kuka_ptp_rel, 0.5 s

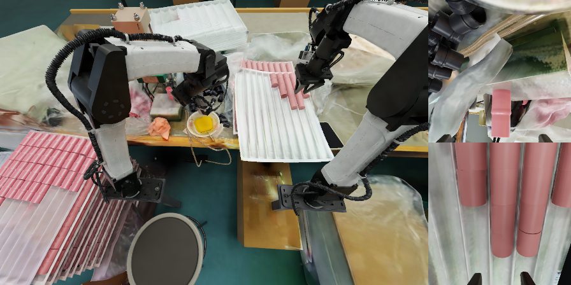R joints 3 109 97 -77 0 1, 362 -289 134, 2 1 -100, 4 -100 -1, 30. L joints -39 116 91 -70 -43 81, 354 165 110, 38 56 -73, -84 54 -2, 66. Camera -86 1 555, 46 5 -89, 5 -100 -3

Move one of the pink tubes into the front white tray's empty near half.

R: PTP_REL {A1 0.00, A2 0.04, A3 -0.33, A4 0.38, A5 0.00, A6 0.00}
R: GRIP(28.9)
L: PTP_REL {A1 1.03, A2 -0.05, A3 -0.55, A4 1.74, A5 0.05, A6 2.36}
L: GRIP(65.7)
